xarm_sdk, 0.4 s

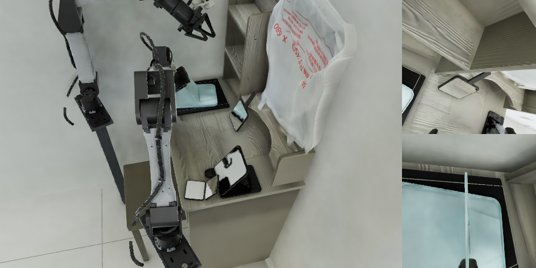R 331 159 100, 68 36 -64, 73 -39 56, 2. L 405 115 295, 57 -48 -67, 8 -77 63, 47. Camera -105 -642 832, 36 56 -75, 84 -54 0
right.set_servo_cartesian([331.4, 158.8, 100.1, 138.8, -32.0, 86.8])
right.set_gripper_position(17)
left.set_servo_cartesian([405.0, 114.9, 295.1, 136.6, -23.4, 26.8])
left.set_gripper_position(431)

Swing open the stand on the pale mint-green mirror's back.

right.set_servo_cartesian([329.8, 157.1, 109.2, 139.0, -31.2, 87.6])
right.set_gripper_position(0)
left.set_servo_cartesian([404.8, 114.9, 295.2, 136.6, -23.4, 26.7])
left.set_gripper_position(438)
